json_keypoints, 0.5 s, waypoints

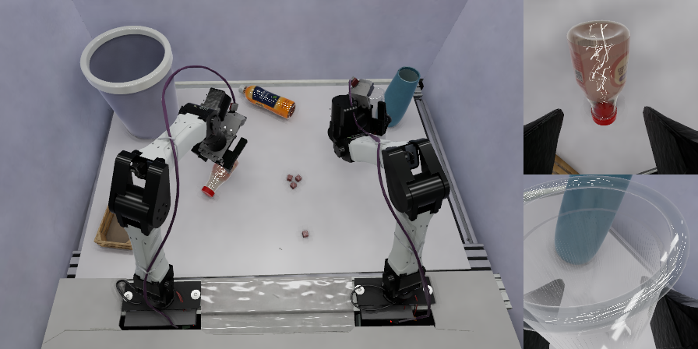R 488 -318 152, 65 -75 -12, -65 -63 42, 78. L 363 165 98, 24 -15 -96, -53 -85 0, 80. Camera -171 49 956, 50 -1 -87, -2 -100 0
{"right": {"points": [409.9, -227.6, 166.1, 520.1, -286.6, 131.8, 456.4, -348.4, 172.4]}, "left": {"points": [334.2, 182.9, 213.6, 336.2, 122.4, 98.5, 389.3, 207.2, 98.4]}}

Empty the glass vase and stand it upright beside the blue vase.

{"right": {"points": [432.3, -233.7, 117.6, 537.4, -297.7, 110.4, 497.7, -338.0, 111.4]}, "left": {"points": [357.4, 172.1, 152.2, 361.6, 110.6, 37.9, 413.9, 194.7, 37.5]}}
